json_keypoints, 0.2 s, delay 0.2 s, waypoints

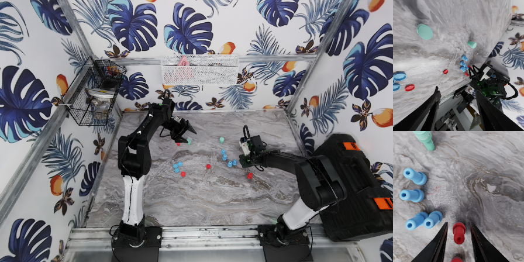R 349 -205 35, 44 13 -89, 27 -96 0, 40. L 422 81 160, -4 -69 -72, 35 -69 64, 65. Camera -130 45 881, 63 0 -77, -1 -100 -2
{"right": {"points": [295.7, -220.2, 141.0, 341.0, -176.0, 34.7, 357.3, -233.3, 34.5]}, "left": {"points": [427.4, 164.1, 246.6, 437.5, 51.8, 187.2, 407.5, 110.5, 132.8]}}

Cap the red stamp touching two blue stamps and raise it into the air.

{"right": {"points": [291.4, -220.5, 135.6, 333.5, -177.2, 27.7, 349.4, -234.9, 27.3]}, "left": {"points": [408.2, 175.8, 272.2, 432.4, 57.2, 232.5, 377.1, 94.9, 178.9]}}
